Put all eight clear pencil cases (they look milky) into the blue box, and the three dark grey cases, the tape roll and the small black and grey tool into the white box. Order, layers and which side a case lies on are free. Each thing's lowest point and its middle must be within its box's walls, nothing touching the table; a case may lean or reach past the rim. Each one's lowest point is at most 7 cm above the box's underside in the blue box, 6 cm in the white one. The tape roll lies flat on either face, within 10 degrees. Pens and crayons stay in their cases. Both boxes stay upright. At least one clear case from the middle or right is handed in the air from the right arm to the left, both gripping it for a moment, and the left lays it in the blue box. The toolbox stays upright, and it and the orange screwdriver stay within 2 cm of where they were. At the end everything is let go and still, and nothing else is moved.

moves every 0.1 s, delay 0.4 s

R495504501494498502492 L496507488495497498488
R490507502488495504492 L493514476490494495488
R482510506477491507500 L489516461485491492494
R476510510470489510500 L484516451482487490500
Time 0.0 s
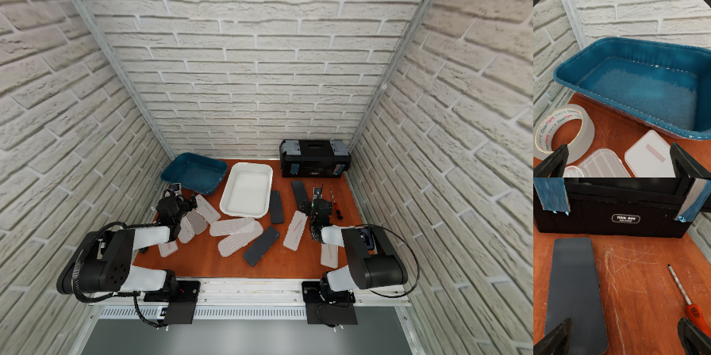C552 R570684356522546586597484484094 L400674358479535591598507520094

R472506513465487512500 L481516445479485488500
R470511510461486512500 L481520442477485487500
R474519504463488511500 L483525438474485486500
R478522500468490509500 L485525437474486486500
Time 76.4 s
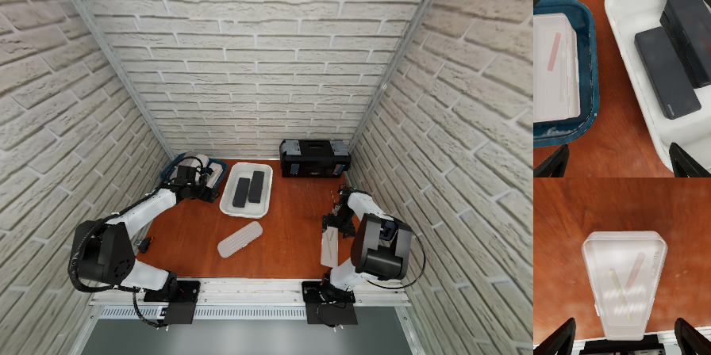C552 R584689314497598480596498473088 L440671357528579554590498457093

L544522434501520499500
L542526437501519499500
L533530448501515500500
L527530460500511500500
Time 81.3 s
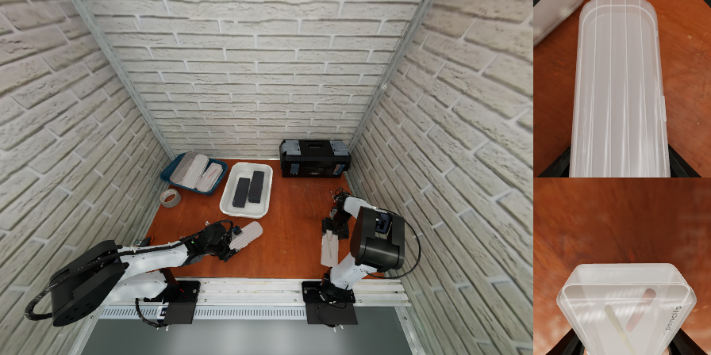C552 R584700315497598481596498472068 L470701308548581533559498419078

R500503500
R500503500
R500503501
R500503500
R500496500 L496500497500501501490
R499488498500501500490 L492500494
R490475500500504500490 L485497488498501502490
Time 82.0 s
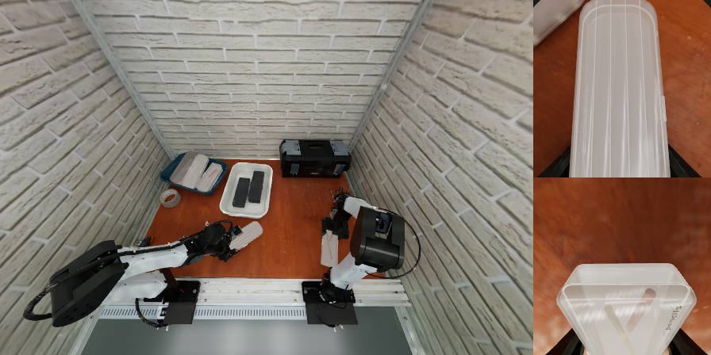C552 R584700315497598481596498472068 L470701308548581533559498419079

R481462502501507500490 L480494484497501504490
R459455503502513499490 L481478486498501503490
R440454501502518500490 L483466490499501503490
R423460496501523501490 L486448493499501503490
R417465494499528501490 L490433495499501503490
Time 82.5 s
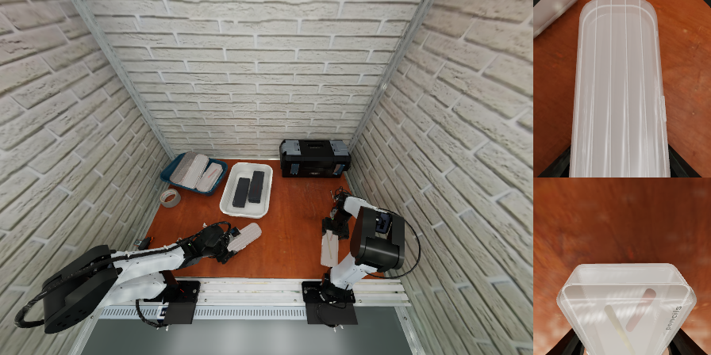C552 R584698315497598480596497471068 L467700305549581532559497419079

R416469494498531500490 L489425502500501502490
R417471496498533499490 L485427506500501502490
R420471497499534498490 L473450522499499503490
R421472497498534497490 L465468535500498503490
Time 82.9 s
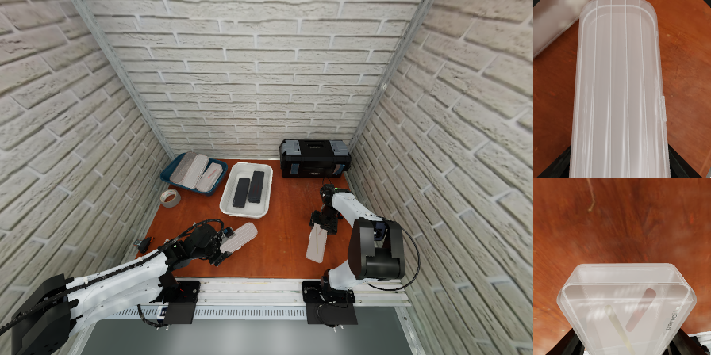C552 R565688318496599485592497462068 L464688303549580533559496420079

R423474497498533497490 L455485551502495502490
R424474497498533497490 L454491561505496500490
R431474497499530497490 L453489566508496498490
R436474498500528498490 L454484571512497497490
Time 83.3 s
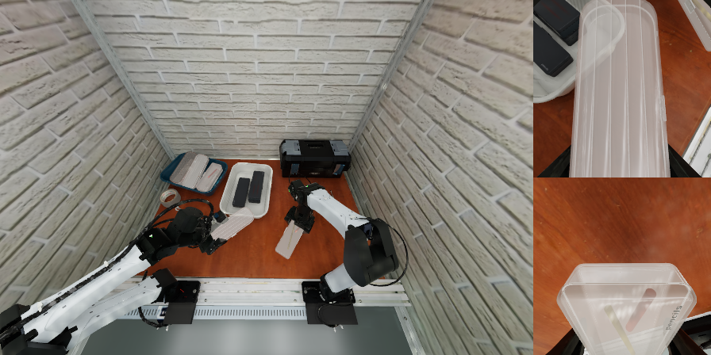C552 R537681318494599487582498443068 L459665310550578538564497423079

R455478498500521498490 L455479576514496497490
R471482499500516498490 L454479578515496498490
R491488498499511498490 L453481578514494498490
R500491497499507497490 L451483578513493499490
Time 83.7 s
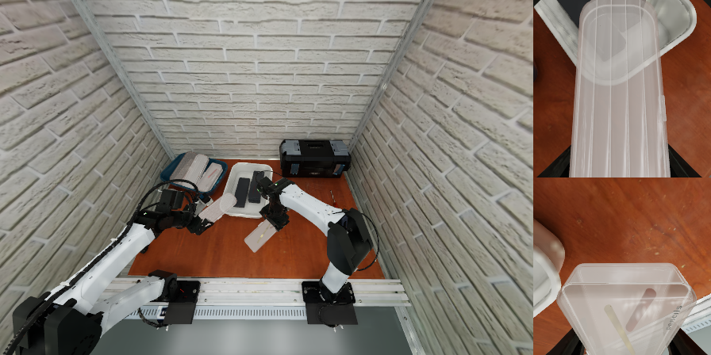C552 R510674319491599490566498425068 L440668328542581541576494435079

R504493496500503497490 L449483578512492499490
R503493496 L447484578511491499490
R502493497 L446484576511490498490
R502493497 L446486575510490498490
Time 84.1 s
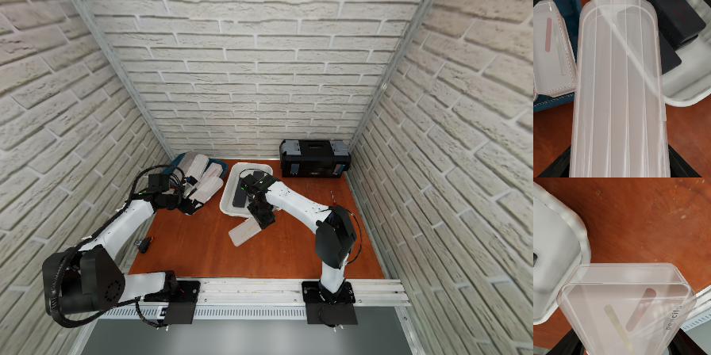C552 R499671320489599492555499416068 L423667350538577551583495445079

R501493498 L448490570508491498490
R501495499 L450494567507492498490
R501496499 L454500559506494499490
R501498500 L456506552505495499490
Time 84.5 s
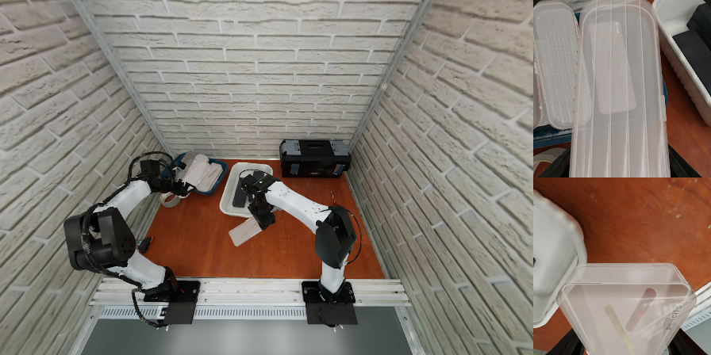C552 R499670319490599491553498415068 L405667372533574559590496456079

R500498500 L459510547504497499490
R500498500 L460513545503497499490
R500498500 L466516538504498500490
R500498500 L473520532504499500490
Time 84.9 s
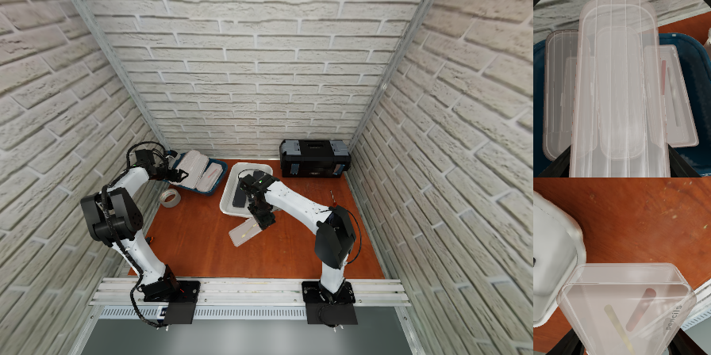C552 R499669319491599491553497415068 L389668392527570566594497465079

R500498500 L485524518
R500498500 L493524512503501500490
R500498500 L496513507503502500490
L497506506504502501490
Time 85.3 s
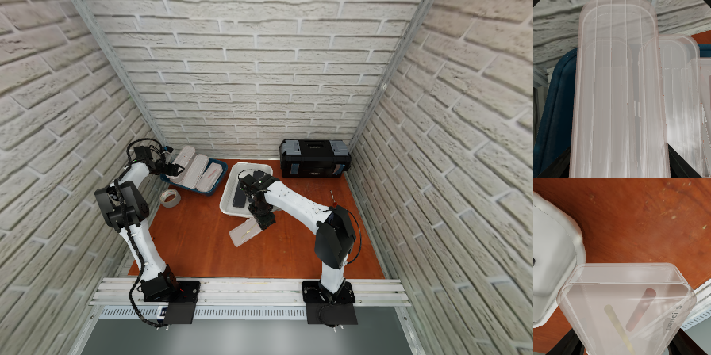C552 R499669319492599491553497415068 L377675406524569568595497469079

L496502506504501501490
L496501505503501501490
L497501504503501501490
L496500505503501501490
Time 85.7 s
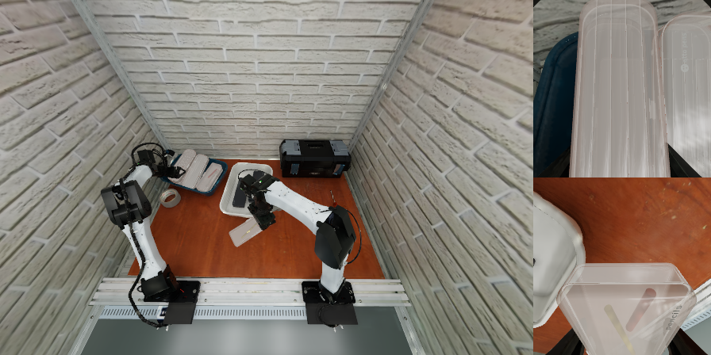C552 R499669319492599491553497415068 L375682408525569568595496469079

L497500504
L497502502
L497501501
L498500501
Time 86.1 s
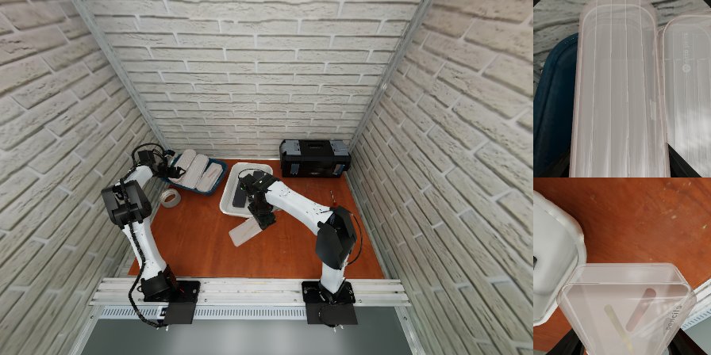C552 R500669319491599492553498415068 L375682408525568569595497469079

hold
L500498501
L500497501
L500497501
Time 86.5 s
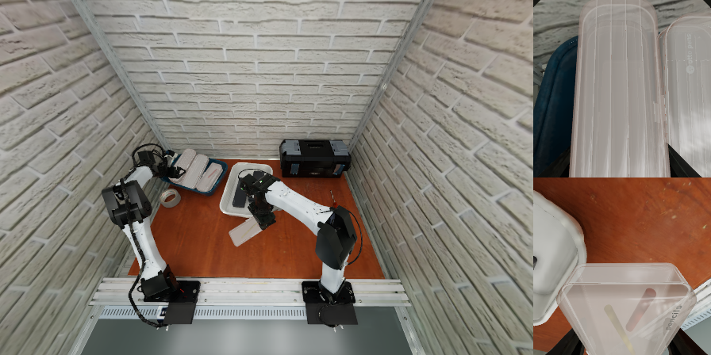C552 R500669319491599492553498415068 L375683409525567570595497469079

L500498501
L500498501
L500498501
hold
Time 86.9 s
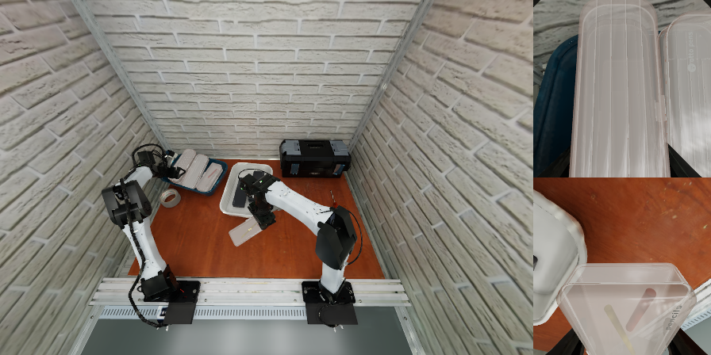C552 R499669319491599492553498415068 L374683409525567570595497469079

hold
hold
hold
hold
L501505499498500499514
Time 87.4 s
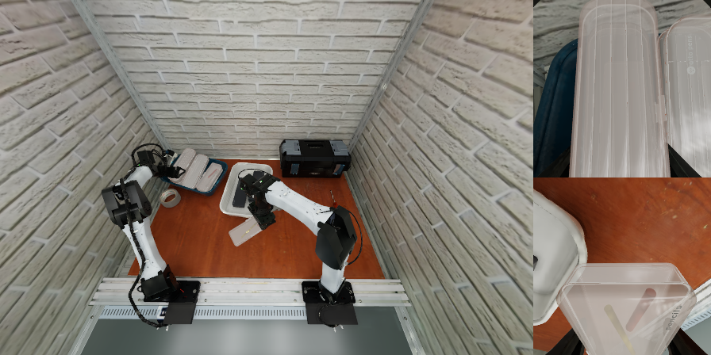C552 R499669319491599492553498415068 L374682409525567570595498469079

L502508498498500499510
L501504498498500499508
L501501498499500500500
L501492497
L502483496498500499500
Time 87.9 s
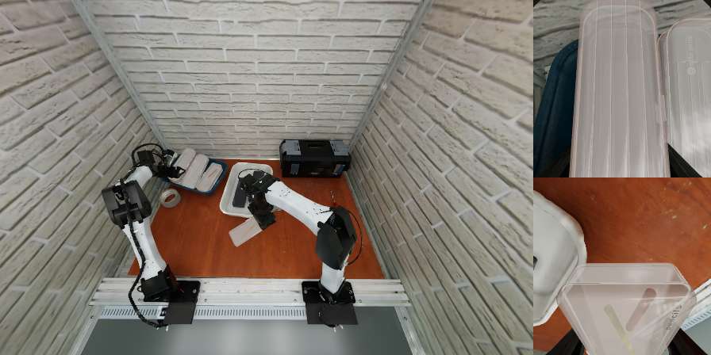C552 R499669319491599492553498415068 L374682409525567570595498469084

L503464495
L505448494499501500500
L517449482499503500500
L530455470499505499500
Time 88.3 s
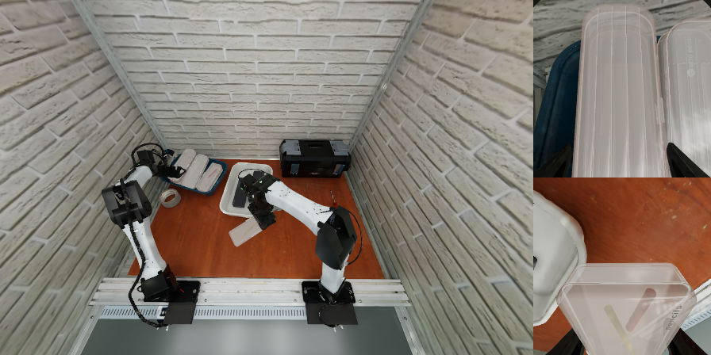C552 R499669319491599492553498415068 L374681410525566570595498468088

L548464453500509499500
L559469445502511500500
L569476440503513500506
L571479441505514501506
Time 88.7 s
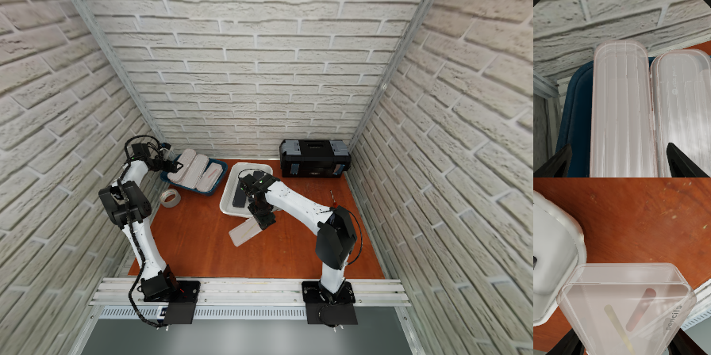C552 R499669319491599492553498415068 L375670410525566571595499467088

L568482440505513501500
L566484439505512501500
L564486438504511500500
L564488437504511500500
